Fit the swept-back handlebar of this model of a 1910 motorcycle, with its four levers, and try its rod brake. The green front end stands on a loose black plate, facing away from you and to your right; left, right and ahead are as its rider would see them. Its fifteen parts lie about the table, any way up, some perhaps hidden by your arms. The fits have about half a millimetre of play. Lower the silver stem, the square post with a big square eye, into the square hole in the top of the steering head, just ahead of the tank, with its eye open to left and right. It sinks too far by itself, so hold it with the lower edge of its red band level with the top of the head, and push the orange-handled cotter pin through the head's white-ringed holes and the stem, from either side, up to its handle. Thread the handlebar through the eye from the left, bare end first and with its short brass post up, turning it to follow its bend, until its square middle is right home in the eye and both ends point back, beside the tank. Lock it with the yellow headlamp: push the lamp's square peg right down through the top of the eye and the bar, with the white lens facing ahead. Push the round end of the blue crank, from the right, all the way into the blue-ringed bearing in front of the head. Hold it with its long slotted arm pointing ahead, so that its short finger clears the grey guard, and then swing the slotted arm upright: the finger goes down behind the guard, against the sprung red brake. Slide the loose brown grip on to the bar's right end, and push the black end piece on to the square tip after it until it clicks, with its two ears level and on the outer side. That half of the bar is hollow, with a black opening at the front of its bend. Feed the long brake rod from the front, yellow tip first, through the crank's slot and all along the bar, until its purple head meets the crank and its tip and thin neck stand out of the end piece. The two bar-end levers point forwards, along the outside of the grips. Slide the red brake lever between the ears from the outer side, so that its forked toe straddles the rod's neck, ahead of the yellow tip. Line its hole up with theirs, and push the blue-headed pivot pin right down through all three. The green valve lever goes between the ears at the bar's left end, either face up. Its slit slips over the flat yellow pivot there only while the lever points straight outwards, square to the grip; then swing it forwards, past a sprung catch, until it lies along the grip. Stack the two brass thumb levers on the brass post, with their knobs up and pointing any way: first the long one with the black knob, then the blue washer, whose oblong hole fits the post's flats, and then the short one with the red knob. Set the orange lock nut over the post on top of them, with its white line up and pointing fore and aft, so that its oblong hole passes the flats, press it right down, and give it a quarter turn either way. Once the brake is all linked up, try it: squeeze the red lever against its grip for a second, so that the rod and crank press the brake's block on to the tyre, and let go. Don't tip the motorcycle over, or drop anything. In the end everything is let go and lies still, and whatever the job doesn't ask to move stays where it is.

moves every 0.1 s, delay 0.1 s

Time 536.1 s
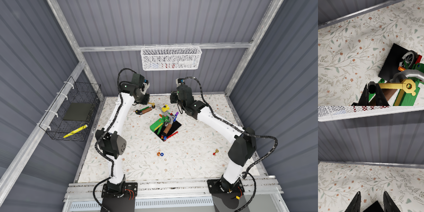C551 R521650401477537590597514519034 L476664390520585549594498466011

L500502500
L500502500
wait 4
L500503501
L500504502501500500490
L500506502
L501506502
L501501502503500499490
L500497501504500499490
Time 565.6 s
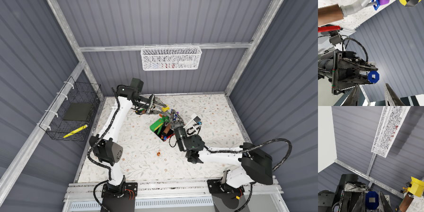C551 R518638354476466591522589539021 L510638355592539491527455585038

L509499503
L507501502
L507501501502499500500
L507500500
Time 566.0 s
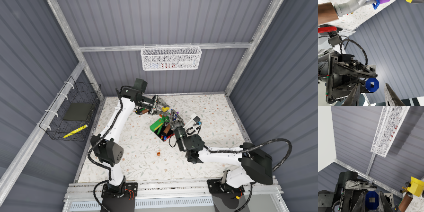C551 R517638354476467591523589538021 L513639355592539491528455585038

L507499500
L504499500
L503498500
L502498500502499501500
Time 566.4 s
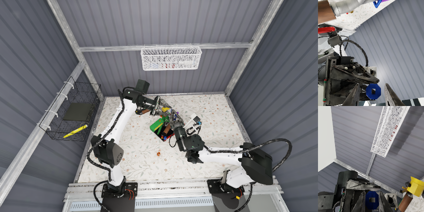C551 R517638354476467591523589538021 L515640355592539491528455585038

L501498500
L501498500
L500497501
L499497501
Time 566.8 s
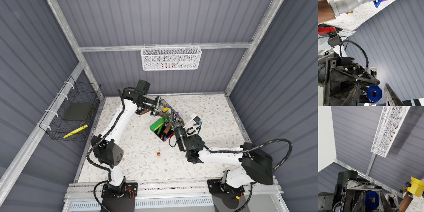C551 R517638354476467591523589539021 L515640355591539491528455585038

L499497501
L499497501
L499497501
L500496500
L500496500
L500496500
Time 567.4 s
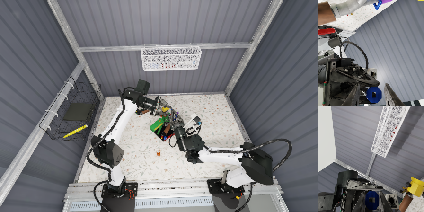C551 R517638354476467591523589539021 L515641355591540491528455585038

L500496499
L500497500
hold
hold
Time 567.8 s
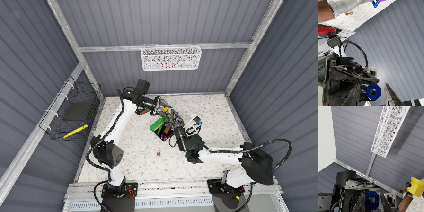C551 R517638354476467591523589539021 L515639355591540492528454584038

hold
hold
L500501500499500500463
L500501500499500500463
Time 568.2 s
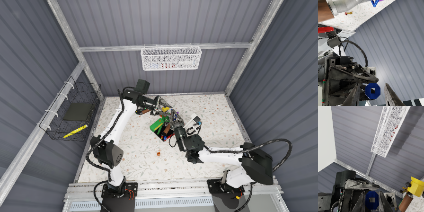C551 R517638354476467591523589539021 L515639355591540492527453584021

L500501500499500500481
L500501500499501500481
L500501499499501500481
hold
L501502500
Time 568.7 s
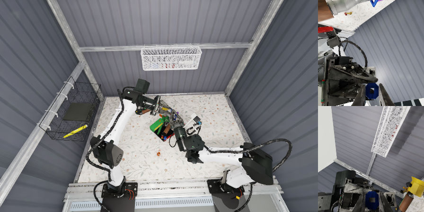C551 R517638354475467591523589539021 L515639355591540493527453584021

L501502500
L501502500
L501503500
L501503500
L500503500
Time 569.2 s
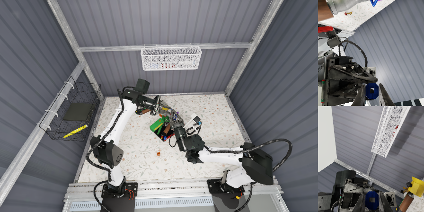C551 R517637354476467591523589539021 L515639355591540492528453584021

L500503500
L500502500
L500502500
hold
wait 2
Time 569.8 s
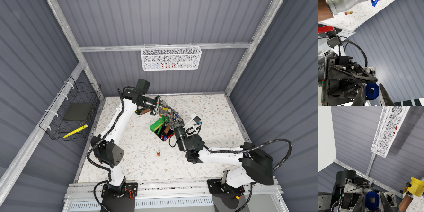C551 R517638354476467591523589538021 L515639355591540492528454584021

hold
R500501499500499501528
R500501499500499500528
R500501500500500500523
R499502500
R499502500
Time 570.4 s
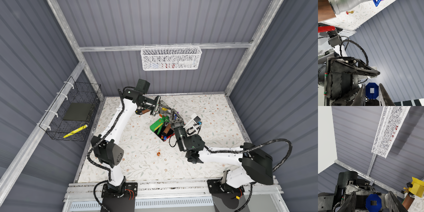C551 R518637354476466591521590539047 L515640354591540491529455584021

R499502500
R499503500
R499503500
R502507490500501497500
R505511479501501495500
R506514471501499490500
R507510470503498486500
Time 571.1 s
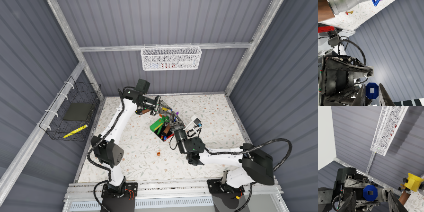C551 R517641349473468591526588539047 L515639355591540491528454584021

R514501479504498482500 L494495498
R517499488505498478500 L488490495498501502490
R517502492505497473500 L483483497505501503490
R513509493504496470500 L477478501512501504490
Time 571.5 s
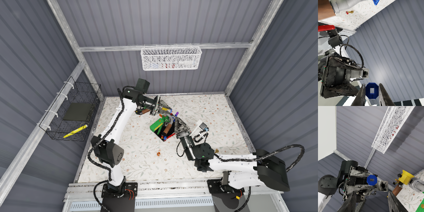C551 R525638342467468589536582544047 L514636355591540491529453583021

R508518498502496469500 L473492487514501506490
R503522500501496470500 L471506474515502509490
R500524502500496472500 L472516466513502511490
R498523507498497474500 L472514461516503511490
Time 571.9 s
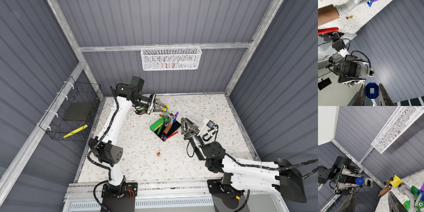C551 R530639341459473587553571547047 L507636351589545494532446578021

R498520511497498475500 L472514462518503511490
R498517514497499477500 L473519464517503511490
R497508520497500479500 L474524467516503511490
R496499525497501482500 L474527469516504511490
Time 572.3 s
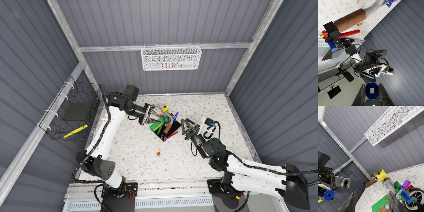C551 R531645346454486588568559544047 L500641338585553497540440569021

R497494529496502483500 L475529471516504510490
R495498521497501487500 L481519481514503508490
R497500523495501487500 L483520482514503508490
R499500527495502488500 L482524482514504508490
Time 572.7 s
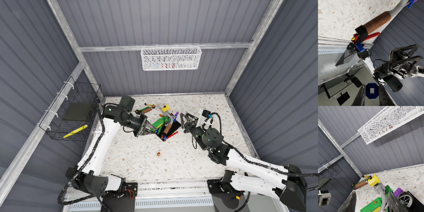C551 R531644353456495589576550541047 L495648329581558500546436561021

R502495536494504487500 L479532476514505510490
R501495526496503491500 L483522483512504508490
R502497524496502491500 L484522484513504508490
R504498524495502491500 L483527484513505509490
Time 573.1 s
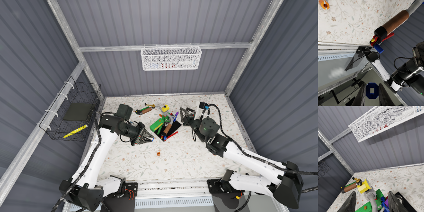C551 R532643362460505591583544534047 L491656321578563502552434554021

R507495531495503491500 L480536479513506510490
R505493523497502494500 L484525486512505508490
R505496521496502494500 L487525486513507509490
R507497523496502494500 L489529484514510509490
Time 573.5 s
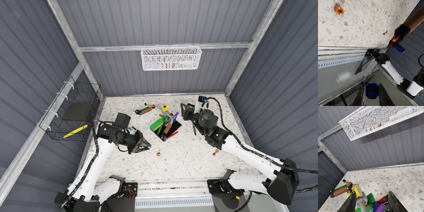C551 R534643370464512592587539529047 L487664314574567503558433546021

R508494524496503495500 L490531483513510509490
R510492524497504495500 L494526485515514509490
R510491522497503496500 L499521489517518509490
R507492517499502497500 L504518492518521509490
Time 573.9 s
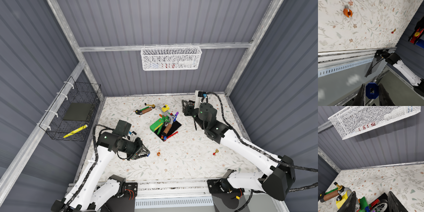C551 R537642377468518593590536524047 L486673308570571501567433532021

R504494511 L506517493518522509490
R499496505 L508514495519523508490
R498494504 L508513496520523507490
R499493505 L508513497519522507490
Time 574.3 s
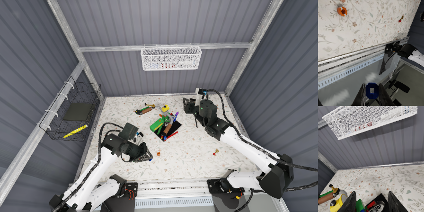C551 R538643379469520593591534523047 L490676303566575495575434504021

R499493504 L507512498518520506490
R500494503 L505510500515516505490
R501496501 L503509501512512504490
R501497501 L502507500510510504490
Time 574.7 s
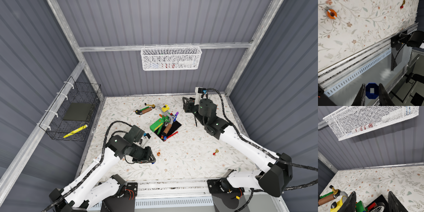C551 R538641380469519593591534523047 L493679301563578492576437484021

L502507499509510503490
L502507498509509503490
L502506498508509503490
L501505500507507503490
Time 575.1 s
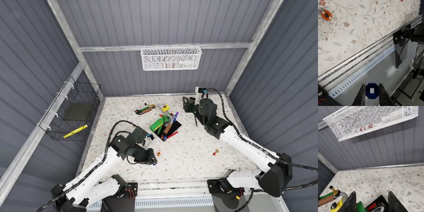C551 R538641380469519593591534523047 L494680298561579489575439474021

L499504503506504502490
L498503504506502502490
L497502504505502502490
L497503504505502502490
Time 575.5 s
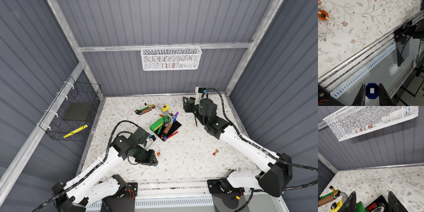C551 R538641380469519593591534523047 L495681298560579489575440472021

L497503504505501502490
L497502503504501502490
L498501502
hold
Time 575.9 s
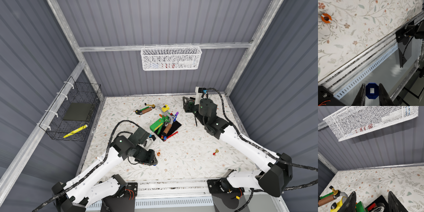C551 R538641380469519593591534523047 L494681299558581491575442469021

hold
hold
hold
L504502495504507500490
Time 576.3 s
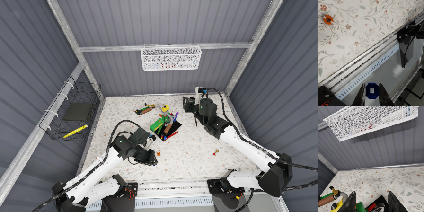C551 R538641380469519593591534523047 L494681299558581491575443468021

L509504491508514501490
L513506488511520501490
L514508489513521501490
L514510491514521501490
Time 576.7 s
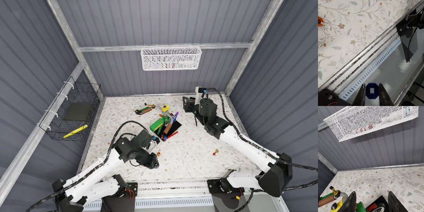C551 R538641380469519593591534523047 L497682294556582488568447450021

L514510491514521500490
L514509491515521500490
L515508491515522500490
L515508489515522499490
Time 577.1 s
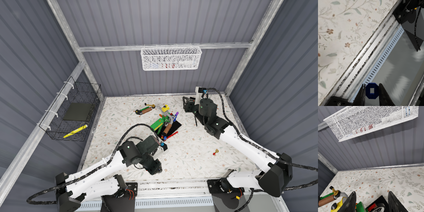C551 R538641380469519593591534523047 L500685289552584486553455428021

L515508489515522499490
L515508488515522498490
L515507488515522498490
L515508488515522498490
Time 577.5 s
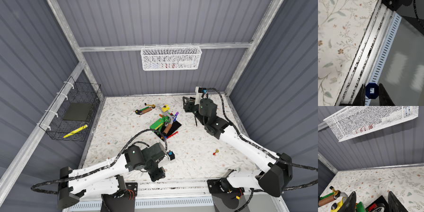C551 R538641380469519593591534523047 L504688283549586485532466412021

L516507487515522497490
L525507491515521496490
L533506494516520496490
L541505507514514496490
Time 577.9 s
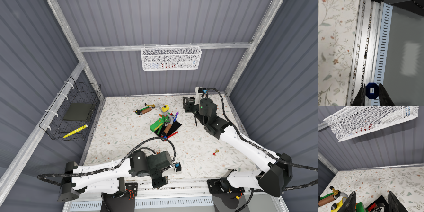C551 R538641380469519593591534523047 L508691278546588484509478403021

L547500517512508495490
L552494525510503493490
L540492521507501493490
L537495524505499493490
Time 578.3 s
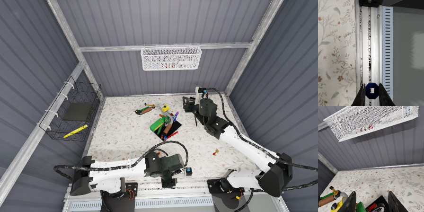C551 R538641380469519593591534523047 L520694282545589488500487401021

L537497526504498494490
L543500531505497495490
L535499524504497495490
L533500525504497495490
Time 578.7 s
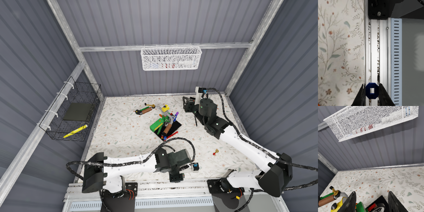C551 R538641380469519593591534523047 L529696288546588492501490401021

L534501528504497495490
L541504535504496495490
L532504528503497496490
L530506528503497496490
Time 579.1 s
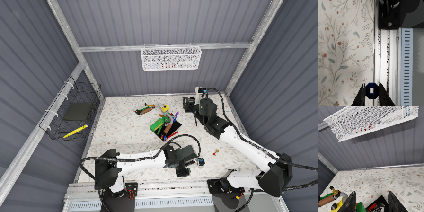C551 R538641380469519593591534523047 L537700295547588495504492400021

L531506529504497496490
L537509536504496495490
L529507529504497496490
L526509530504497496490
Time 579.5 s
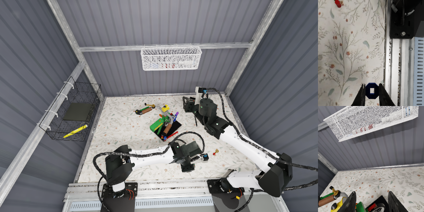C551 R538641380469519593591534523047 L544705303547588497506494400021

L527510531504497496490
L533514537504496496490
L525511530503497496490
L523513530503497497490
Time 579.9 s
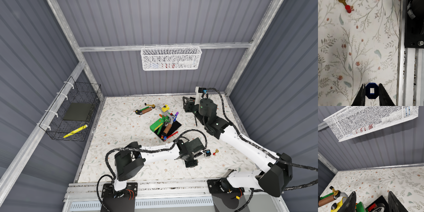C551 R538641380469519593591534523047 L551710310548588500508496400021

L522511531504497496490
L525512533504497496490
L521516531504497497490
L517515526503497497490
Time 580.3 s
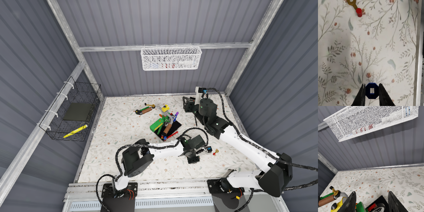C551 R538641380469519593591534523047 L555716317548588503509498400021

L515511522503497497490
L514508520503498496490
L513504518502498496490
L511504515502498496490
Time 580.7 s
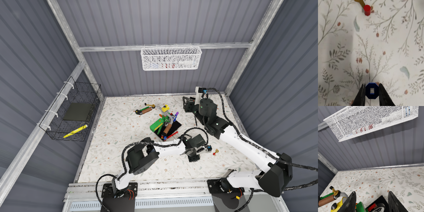C551 R538641380469519593591534523047 L557720320548588504510499400021

L510504513502498497490
L509506511502498497490
L507508511501498498490
L507510511
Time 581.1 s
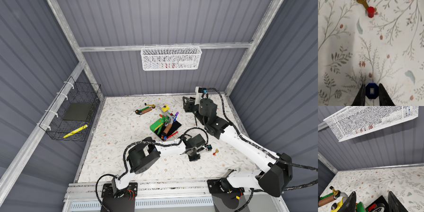C551 R538641380469519593591534523047 L558721321549587505510500401021

L505510510
L505507510
L504504510
L504503509
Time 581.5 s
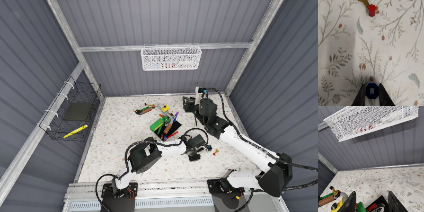C551 R538641380469519593591534523047 L559723322549587505510500401021

L504503509
L503503508
L503503507
L503500505
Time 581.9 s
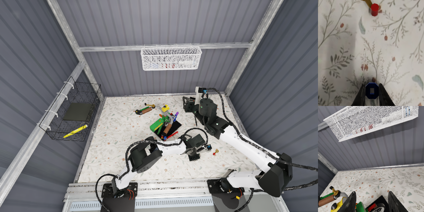C551 R538641380469519593591534523047 L559725323549587506511500401021

L504498503
L503497501
L502497501
hold
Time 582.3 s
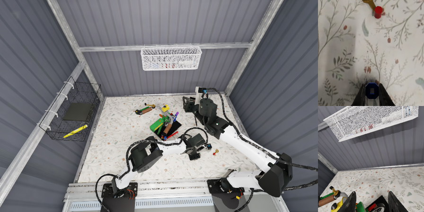C551 R538641380469519593591534523047 L560724324550586506511501401021

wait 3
L499502499
L500504499
L499506500
L499508501
L499508500
L498506500
L498505500
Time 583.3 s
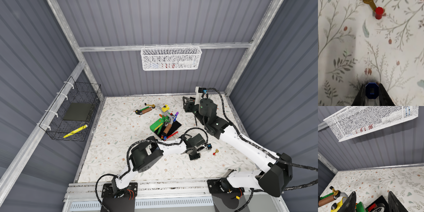C551 R538641380469519593591534523047 L560725324551586507511501401021

L498505499
L498505499
L498505499
L497505499
L497504499
L497504499
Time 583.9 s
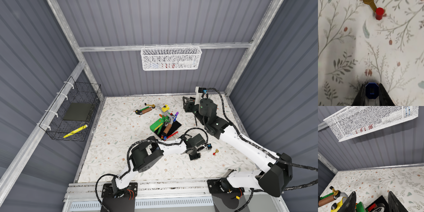C551 R538641380469519593591534523047 L560725324551586507511501401021

L497503499
L497503499
L498502500
L499500500
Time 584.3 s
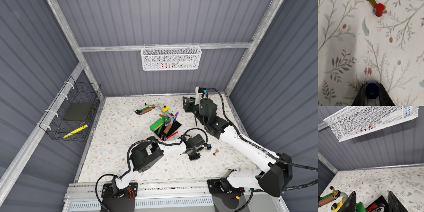C551 R538641380469519593591534523047 L559726324550586506512501401021

hold
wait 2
L501499500500500500520
L501499500500499500520
L501499500500500500517
